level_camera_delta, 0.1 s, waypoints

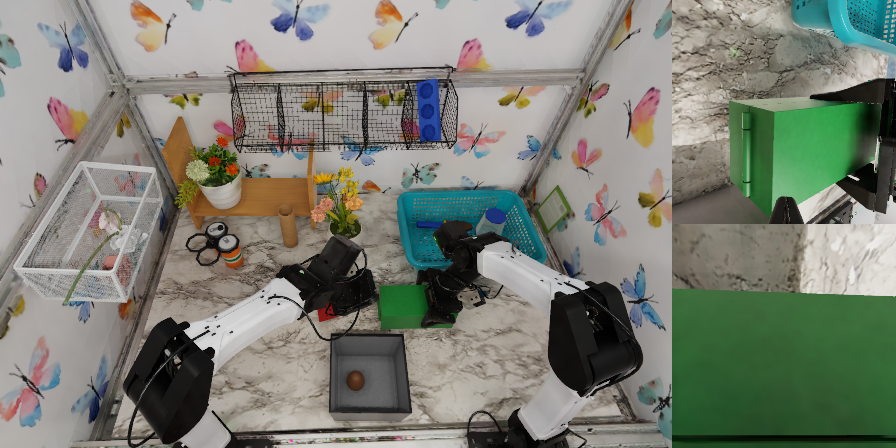R 196 802 424, -40 92 -4, 5 -2 -100, 79. L 75 728 412, 63 72 28, 74 -67 4, 0. Camera 886, -1 76 65, 100 1 0

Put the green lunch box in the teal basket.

R500500500500500500459 L500500501499499501500
